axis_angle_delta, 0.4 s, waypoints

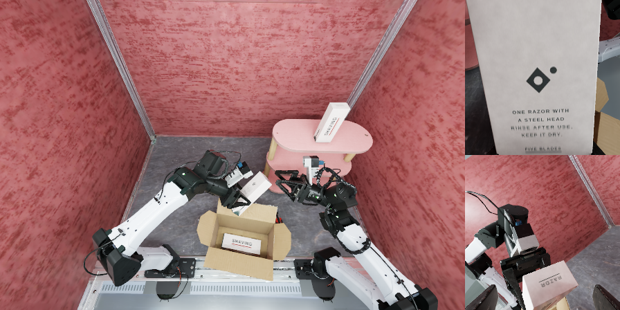R 215 -101 357, 34 92 18, 80 -19 -57, 82. L 178 13 286, -4 -82 -58, -89 -23 39, 56. Camera -128 61 899, 63 0 -78, 1 -100 1

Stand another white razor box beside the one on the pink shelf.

right position: -0.9 4.0 1.1; rotation: 0.79 -0.29 0.54 12.2; gripper: 8.2
left position: 2.2 1.5 6.9; rotation: -0.99 0.17 0.00 27.2; gripper: 5.1
